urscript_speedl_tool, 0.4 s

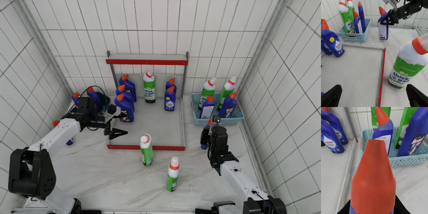R 239 742 479, 6 46 89, 100 4 -9, 39. L -168 676 469, 92 36 15, 15 2 -99, 92. Camera 900, 0 76 65, 100 0 0

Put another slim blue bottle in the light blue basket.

speedl(in_tool([-0.040, 0.027, 0.067, -0.38, 0.08, 0.15]), a=5) # right
rq_move(255) # right
speedl(in_tool([0.018, 0.065, 0.038, -0.39, -0.01, 0.24]), a=5) # left
rq_move(0) # left
